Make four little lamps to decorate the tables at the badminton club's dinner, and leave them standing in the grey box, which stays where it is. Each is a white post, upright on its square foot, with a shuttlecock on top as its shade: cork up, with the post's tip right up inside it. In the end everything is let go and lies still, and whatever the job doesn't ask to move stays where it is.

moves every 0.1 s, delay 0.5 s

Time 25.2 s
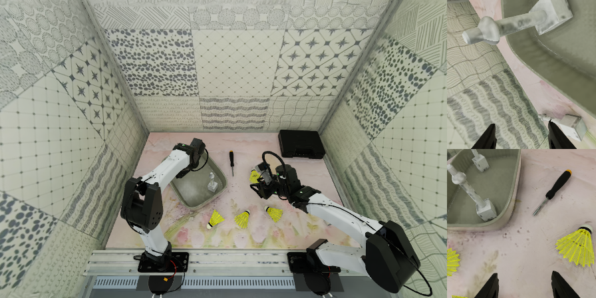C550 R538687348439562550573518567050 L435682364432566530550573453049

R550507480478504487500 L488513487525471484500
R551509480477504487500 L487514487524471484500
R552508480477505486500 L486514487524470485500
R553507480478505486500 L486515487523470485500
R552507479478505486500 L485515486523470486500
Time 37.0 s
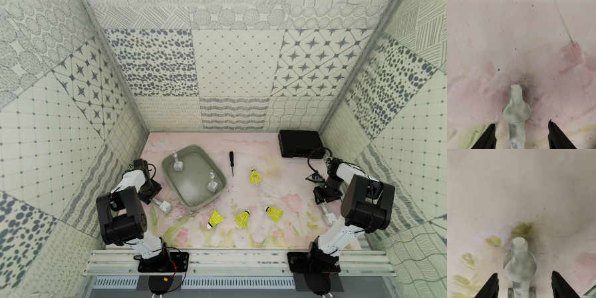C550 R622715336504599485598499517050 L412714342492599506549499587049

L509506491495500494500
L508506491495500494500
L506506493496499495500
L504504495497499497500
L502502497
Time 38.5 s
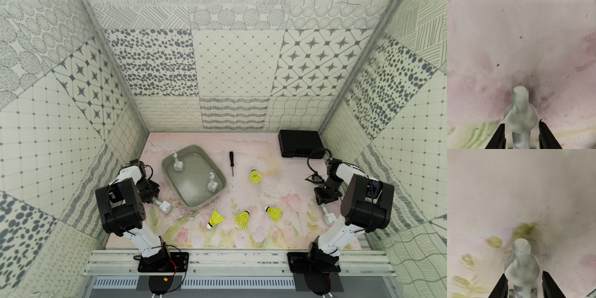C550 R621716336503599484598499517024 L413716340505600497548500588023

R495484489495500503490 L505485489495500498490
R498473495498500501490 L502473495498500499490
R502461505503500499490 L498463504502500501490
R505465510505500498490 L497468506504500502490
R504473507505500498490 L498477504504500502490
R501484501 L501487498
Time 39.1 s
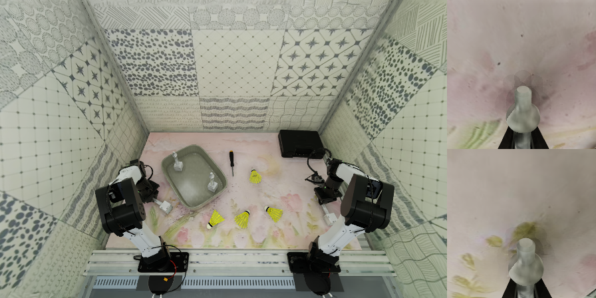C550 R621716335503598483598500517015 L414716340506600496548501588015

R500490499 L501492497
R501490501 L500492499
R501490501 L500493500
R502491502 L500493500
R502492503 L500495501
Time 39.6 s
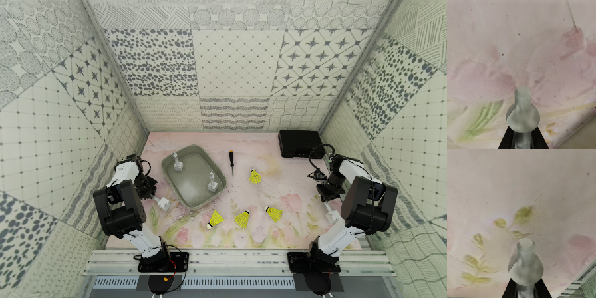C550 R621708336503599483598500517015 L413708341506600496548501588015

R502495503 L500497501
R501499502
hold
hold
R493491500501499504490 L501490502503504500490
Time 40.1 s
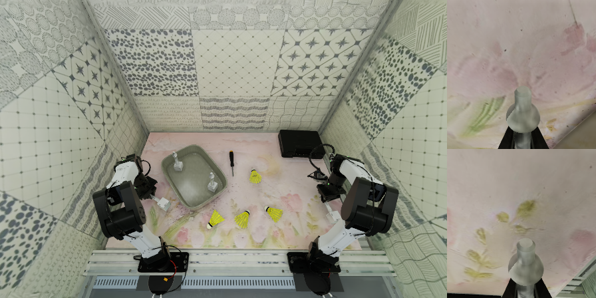C550 R621707335503598483599500517015 L413707340506600496548500588015

R484481500503498508490 L502480504505507500490
R469470504510496511490 L504467509513512502490
R456464508516495514490 L507459515519515503490
R441461510521492516490 L512459518523518504490
R429463512524490518490 L515461521525520505490
R422468513525489519490 L518466526526521505490
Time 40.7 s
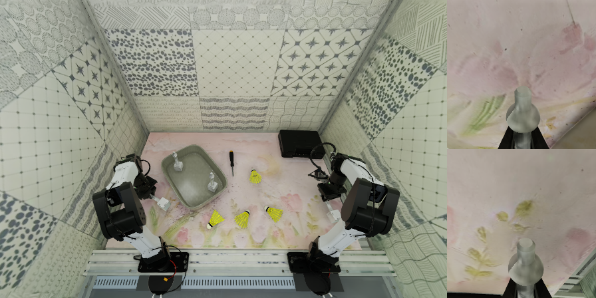C550 R621705336503599484598500517015 L414706340506600497548500587015

R419474512524490521490 L521470529527522505490
R420477516525491521490 L523475531527522505490
R420477520526492521490 L525477534527523506490
R419475522527492521490 L526476537529523507490
R418472523528492521490 L527475540530523507490
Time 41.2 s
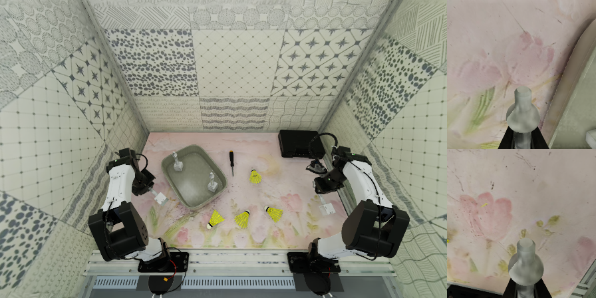C550 R608690339492600506596506527015 L415691343502598518561485578015

R417471524528492522490 L528474541531522507490
R416470524528493522490 L529473543532522507490
R415470523527493523490 L531473543534522507490
R415468522527493522490 L531472543535523507490
R416467522527494522490 L532471542536523507490
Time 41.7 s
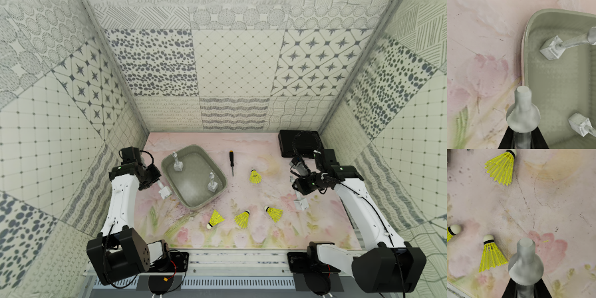C550 R578679340470590532588513546015 L424680350504589546579469553015

R415466521526495522490 L534469542537523508490
R415470521524496521490 L535468541538523508490
R415473519522496521490 L536467540539523508490
R416475517521496520490 L536469539539523508490
R417475514521496520490 L537473537539523508490
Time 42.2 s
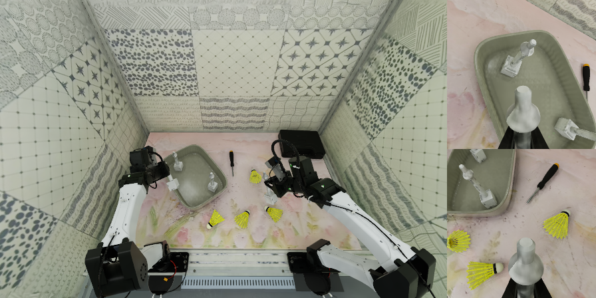C550 R546672341445570546574515565015 L435675360514571569591463521015

R416475513520497520490 L537479534538523507490
R415469513520497522490 L537481531538523507490
R414468513519497522490 L536485529537522507490
R415471512518497522490 L536488526536521507490
R423481509516497520490 L533493523532518506490
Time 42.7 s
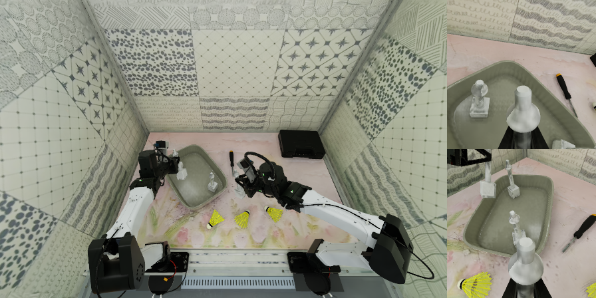C550 R514669343429550550562510578015 L447670371529547583594468485015

R430489506515497519490 L531497520530517505490
R446498504513498517490 L527503516526514504490
R456502502511498515490 L524507513523512503490
R470503501510499514490 L518506508519509503490
R477502500509499513490 L513505505517507502490
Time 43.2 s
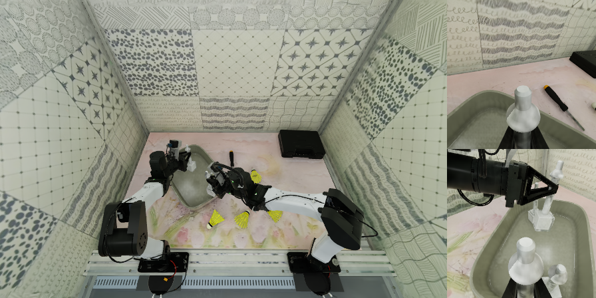C550 R484673346421536549554505584015 L458674382548525584588482455015

R484500499508499512490 L509501503515505502490
R487500498507499511490 L507502501513504501490
R489500497506499510490 L506502499511503501490
R491502496505499509490 L506503498510503501490
R493502495504499508490 L506503497508503501490
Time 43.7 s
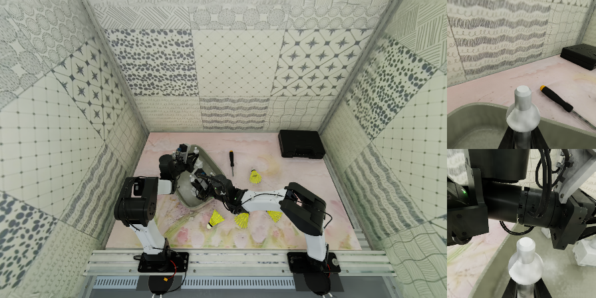C550 R465683347417527548550501586015 L466685389560515579580492441015

R494502495503499507490 L506504497507503501490
R495502494503499507490 L505504496506503501490
R495505494503499506490 L505505496506503501490
R495504494502499506490 L505504496506502501490
R496503493502499506490 L505502496506502501490
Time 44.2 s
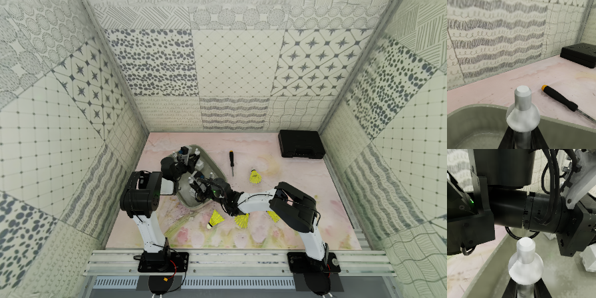C550 R462689349416523549550500586015 L467690390561510578579496439015

R496500493502499506490 L504500496506502501490
R496499493503499506490 L505499496506502501490
R496500493502499506490 L505500496506502501490
R496500493502499505490 L505500496506502501490
R497500494502499505490 L504499496505502501490
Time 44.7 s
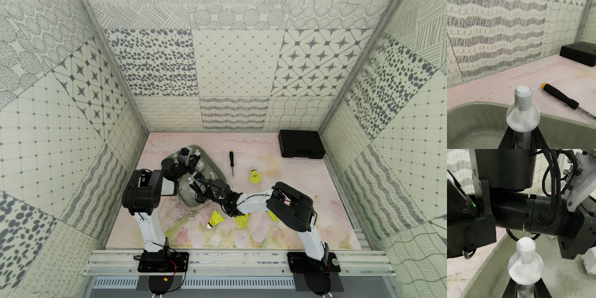C550 R462691349416522549550500586015 L467692390562510578579496438015

R497495496502500505490 L503496497505502501490
R498491499502500505490 L502494499504501500490
R499491501502501504490 L501495500503501500490
R500493502501501503490 L501498500
R500496501
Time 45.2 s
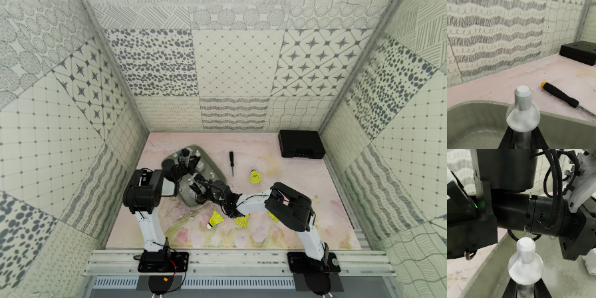C550 R461692348415521549550500587015 L468693390562509578578497438015

hold
hold
hold
hold
R500501500500500500536 L500501500499499500535
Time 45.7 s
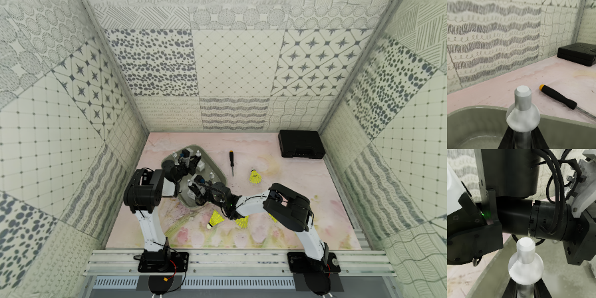C550 R461691347414516549549500587015 L469691389563506577577500437015

R500501500500500499536 L500501500499499500535
R500501500500500499528 L499501500499499500528
hold
R500502500 L498501501
L498501501
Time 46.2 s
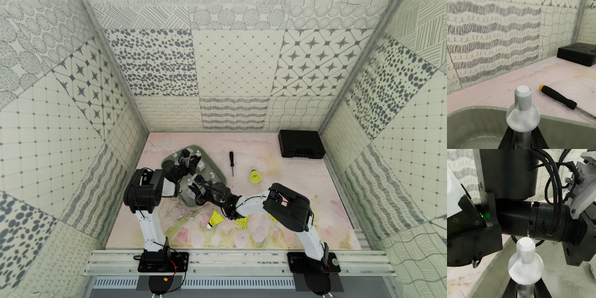C550 R461690347414516549550501587015 L469691389563506577577500437015

hold
R505498498 L496500494496501500500
R509494495499500497500 L494498487492502500500
R516491492497500495500 L487489479489501500500
R522483490495501494500 L481476475489499501500
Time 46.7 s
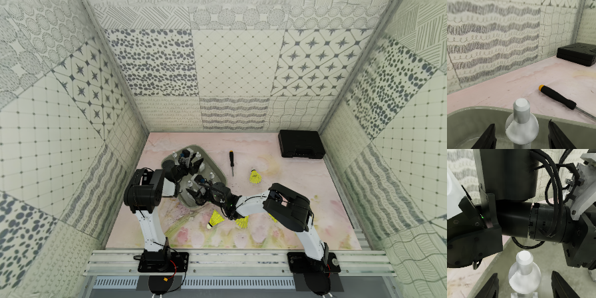C550 R461690347414516549550501587050 L469691389564506577577500436049

R528466488493503495500 L479471472488498502500
R533458487491505495500 L482477470484498502500
R537461489488507493500 L487488468480498503500
R540469492485509491500 L489496466476498503500
R543483497482511487500 L491498466475498503500
R545494501479511485500 L490494467476497503500
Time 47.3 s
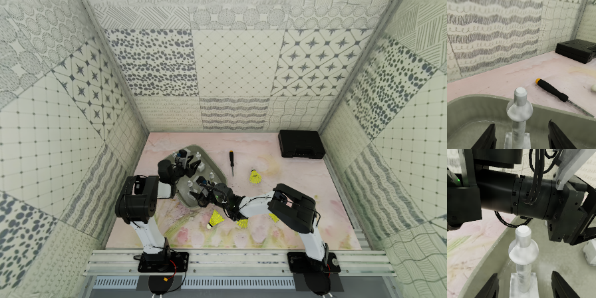C550 R466692345416524549550501586050 L465688384562514577578495438049

R548497508478513485500 L492490466476496504500
R551493513479514486500 L493490463475495505500
R554493519479515487500 L497490458473495506500
R555495520479515487500 L501491454471495506500
R553500519478515487500 L508492450469496508500
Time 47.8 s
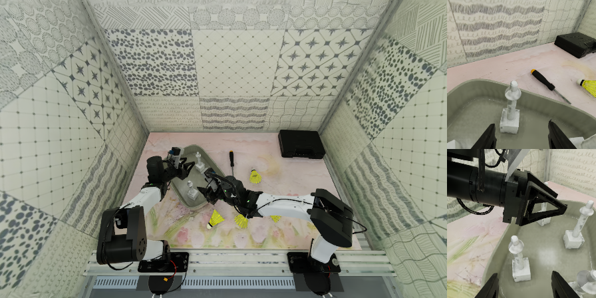C550 R478676341422536551557508582050 L460679372558531575581486443049

R552504517477514487500 L514492446468497509500
R550507516477513487500 L523493446467499510500
R548512517476513487500 L527494446466500511500
R546520517475513486500 L534500449466501513500
R546525515473513485500 L537507452466502515500
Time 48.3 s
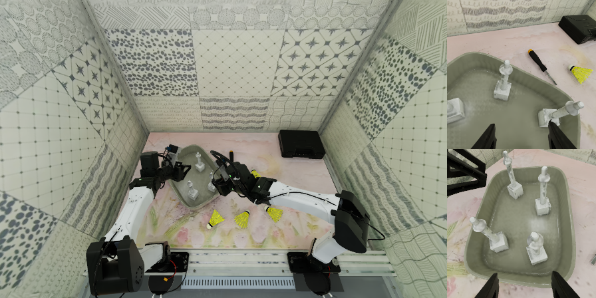C550 R495675348440561552573515567050 L459671360551554567585477453049

R545525513473513486500 L541515455466503517500
R545523513474513486500 L542516458468504519500
R544523512474513486500 L546518463471504520500
R543523511474514486500 L549521466474505520500
R541524512475513487500 L550527470477505520500
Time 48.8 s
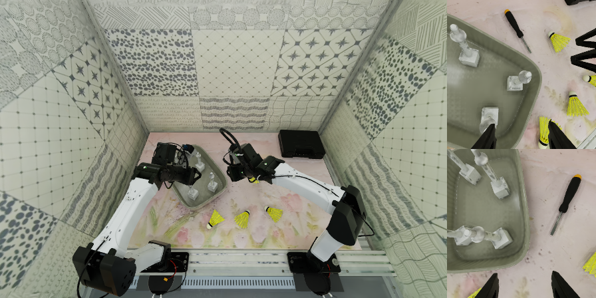C550 R512677358460580545586517547050 L474665344547578540585473454049

R540523511476513488500 L550530474480504520500
R536523511478512489500 L549535481483503519500
R533522511480511491500 L549539485485503518500
R530523511483509492500 L543543492488502516500
R529523511485508494500 L537546495489501515500
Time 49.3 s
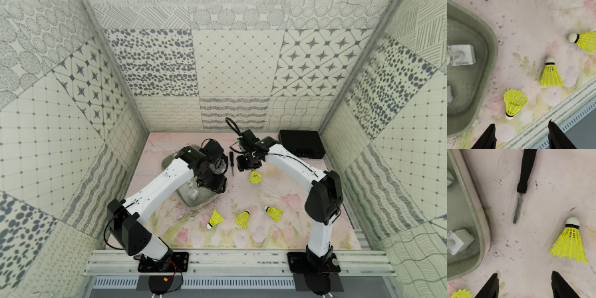C550 R524684368479593529595512529050 L496672332532594506583475450049

R525523509488507495500 L524540498492500512500
R522523508490506497500 L515533500494499510500
R517520500491504497500 L504522499495498508500
R513517495492503498500 L500516498496498507500
R510510492493502499500 L496508496496498506500
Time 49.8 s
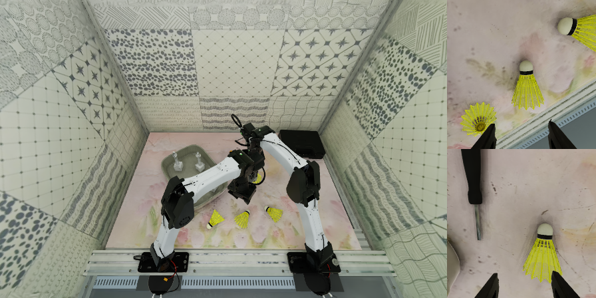C550 R535695381494599511599504511050 L524691326510598482581482445049

R508506492494502499500 L495504495497499505500
R508505493494502499500 L495500495497499504500
R508505493494502499500 L494499495498499504500
R508505493494502499500 L494499495498499504500
R508504493495502499500 L494499495498499504500
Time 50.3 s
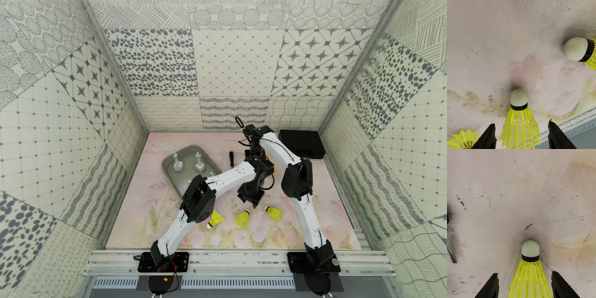C550 R540703385498600504600501506050 L531703328503597477582485445049

R507502494496502500500 L495499495498499504500
R505500496497501500500 L496500497498499503500
R502500496 L497501498
R500500497 L498502499
hold
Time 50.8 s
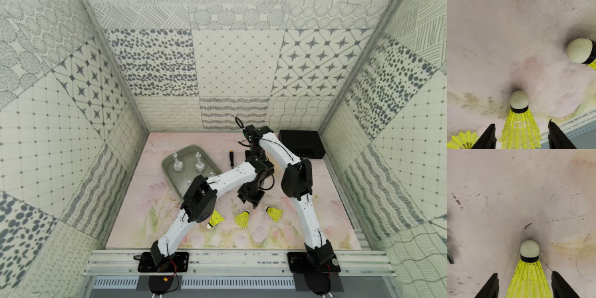C550 R541704384499600503600501506050 L531704328502597477583485445049

hold
hold
hold
hold
R499499501
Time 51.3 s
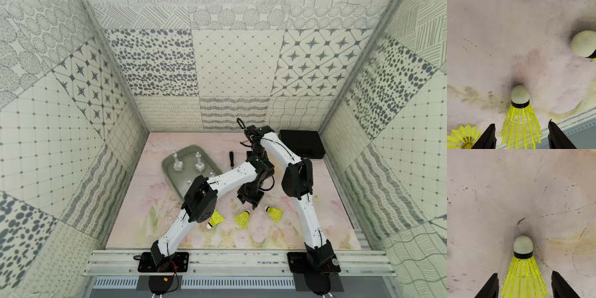C550 R543705383500600499600500504050 L530704326499597475583487446049

hold
hold
R499507504502500501500 L502508500501500498500
R498514507504500502500 L504516500502499497500
R499522505503500501500 L502523496
R500522502 L501521494501499498500
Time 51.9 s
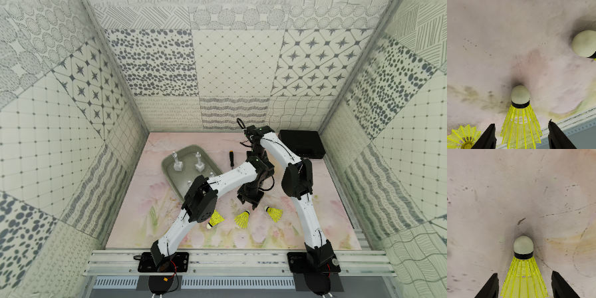C550 R543705383500600499600500504050 L530704326499597475584487447049

R500514504503500501500 L503514494502500497500
R499510504504500502500 L505508495503500496500
R499505504504500502500 L504505495502500496500
R501506500502500501500 L502502496502500497500
L502497498502500497500
R500494502503500501500 L502494499502500497500
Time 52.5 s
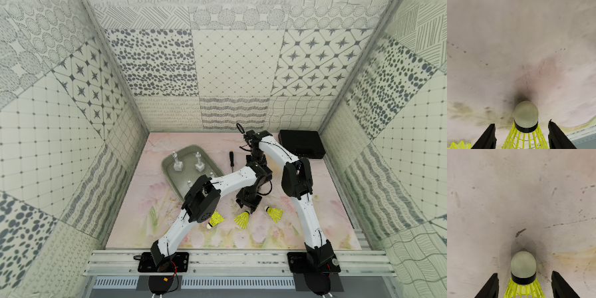C550 R543714382500600497600500504050 L529713325496596473584489447049

R500494502 L502494499502501497500
R501494502 L502494499502501497500
R500494502 L502494499502501497500
R500494502 L502494499502501497500
R500494502 L502494499501501497500
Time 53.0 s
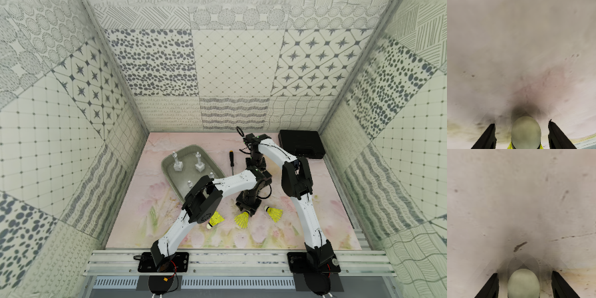C550 R543718382500600497600500504050 L529718323496596473584489447049

R500494501 L502494499
R500494501 L502495499
R500494501 L501495499
R500495501 L500496499
R500496500 L500497499
R500497500
R501498500
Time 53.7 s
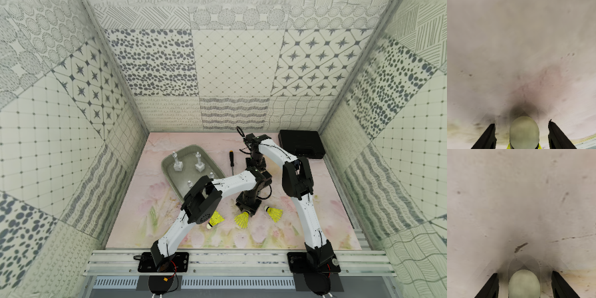C550 R543719382500600498600500504050 L529718323497597475584488447049

hold
hold
hold
R501499499499500500460 L499500500500500500460
R501499500500500500460 L499500500500500500460
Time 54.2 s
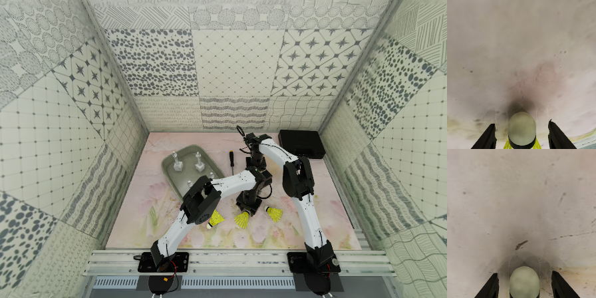C550 R543718383499600499600501504050 L529716323499597475584487447049

R501499500500500500469 L499500500500499500468
R501500500500500500477 L499500500500499500476
R501500500500500500477 L499500500500499500476
R501500500500500500477 L500500501500500500476
R503493494498500499490 L496492498499500502490
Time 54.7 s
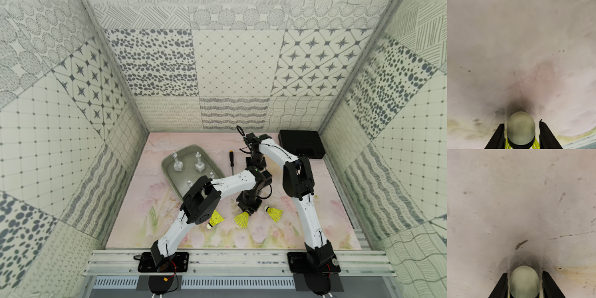C550 R543717383499600499600501504032 L529716323499597475584487447032

R505486489496500498490 L491484495498500504490
R503474492498500499490 L496472498499500502490
R500464498502500501490 L505462504502500498490
R499470502503500501490 L507468506503499497490
R499481500 L504480503
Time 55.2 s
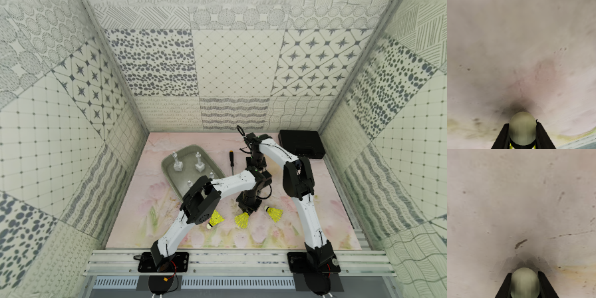C550 R543717383499600499600501504024 L529716323499597474584487447024

R500494499 L499492499
R501503497
R500504498
R500504499
R500504500 L502500501
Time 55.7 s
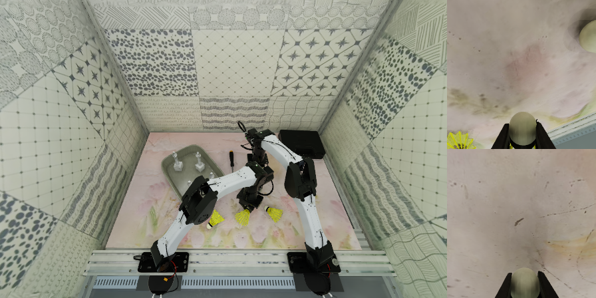C550 R543707382499600500600501504024 L529707323500597475583487447024

R500504500 L501501501
R499504500 L500503501
R499504501 L500503500
R499504501 L500503501
R499504500 L500503500
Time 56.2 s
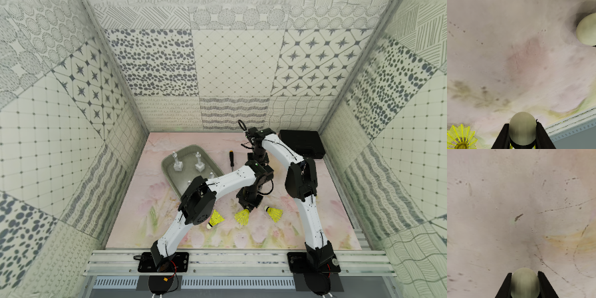C550 R544706381499600500600501504024 L529706323499597475584487447024

R500505499 L499504501
R500506499 L499504500
R501506499 L499504500
R495493509507498503490 L502493507505500497490
R489479518515496507490 L504482513511499494490
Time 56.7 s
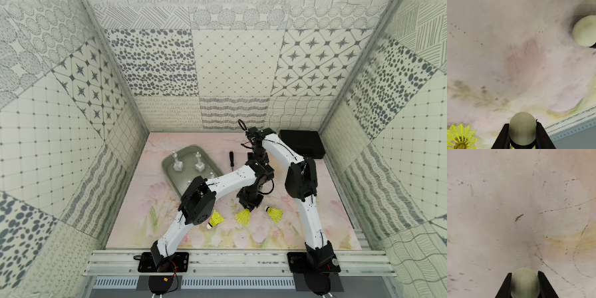C550 R543706381498600500600502504024 L529705323500597475584487447024

R484462516523494511490 L498463519519498489490
R482441511530492514490 L492444523526497484490
R476423506536490517490 L481428527531496480490
R467416506540489519490 L477424534535494477490
R460421505541488520490 L472432539536492478490
R458431503539488519490 L469441543536491480490
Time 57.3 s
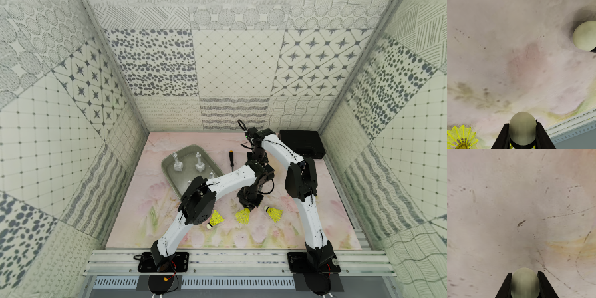C550 R543707383498600502600502504024 L529705324500597477584488447024

R458437502538488518490 L467446546536490481490
R457435501539489518490 L467447547537491481490
R456431499541489519490 L465444547539491482490
R456425497542490520490 L464441548540491482490
R454422494543490521490 L461439549541490483490
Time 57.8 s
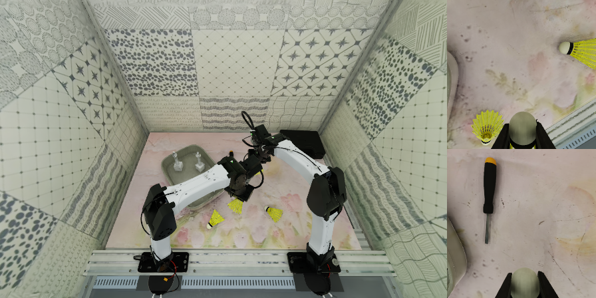C550 R536686379479591536597515518024 L519681330521597513584489447024

R453420492543491522490 L458438550542490484490
R451420488542491522490 L454437551543489485490
R451419484542492522490 L451436550543489486490
R448420479541492523490 L447436551543488488490
R447421475541493523490 L445435549543488489490
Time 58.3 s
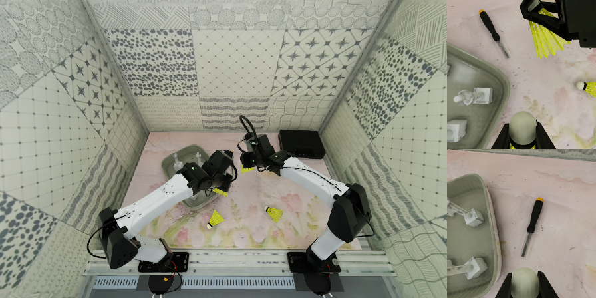C550 R522672374458568561590521539024 L502666343533579551589492456024

R445425472538493523490 L444437548542489491490
R443434471536494522490 L443439545541490493490
R442449470532495521490 L442442543541490496490
R442452468530495521490 L441446542540491498490
R445462468528495523490 L442463540537491500490
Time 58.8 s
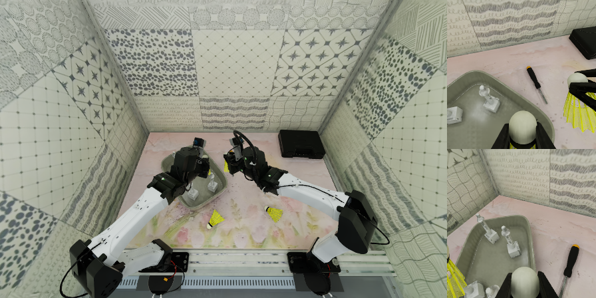C550 R501656366439531573579517559024 L479653360527548584596496472024

R450469468526495524490 L443476537534491502490
R467497478521496520490 L458501526528494502490
R481520486516498515490 L472518517524497503490
R496524494512500512490 L488526505519500503490
R504521495509500510490 L496525500516501503490
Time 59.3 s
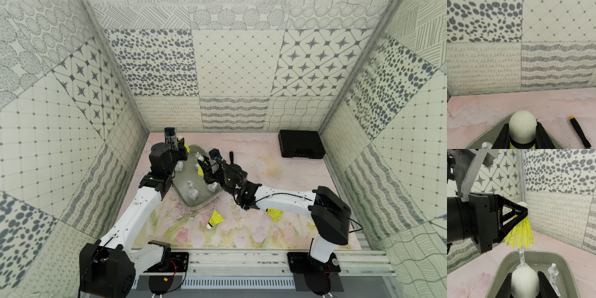C550 R474649354427498569568506573023 L452644380508515599600497492024

R507512494507500509490 L499511496516502503490
R508507494506499509490 L499503496515501503490
R507504494505499508490 L499497496514501503490
R506505495504499507490 L498496496513501503490
R506504495504499505490 L499495495511501503490
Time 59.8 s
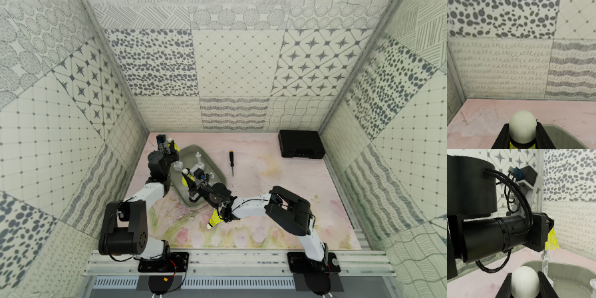C550 R459665349425482563564501577023 L437665391498505600600498502024

R505502496504499505490 L499495495510501503490
R506499496504500505490 L498492495510501503490
R506497496504500505490 L498491496509501502490
R505497496503500505490 L499492495508501502490
R505497496503499504490 L499493495507501502490
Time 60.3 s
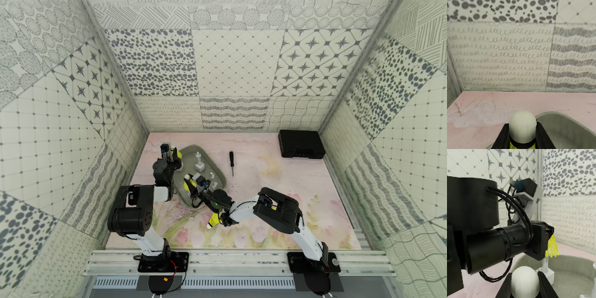C550 R459674348425479563564501577023 L437677391498503600600498502024

R505496496503499504490 L499491495507501502490
R505494496503499504490 L499490495507501502490
R505492496503499504490 L499490495506501502490
R505492496503499504490 L499490495506501502490
R505492496503499504490 L499490496506501502490
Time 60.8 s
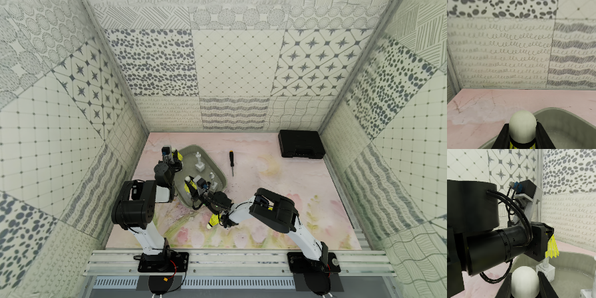C550 R459678348425478563564501576023 L437680391498501600600498502024

R504493497503500503490 L498490496506501502490
R503494497502499503490 L499490496505501502490
R501495498 L499490497505500502490
R500498499 L500491499504500501490
L500492500503500501490
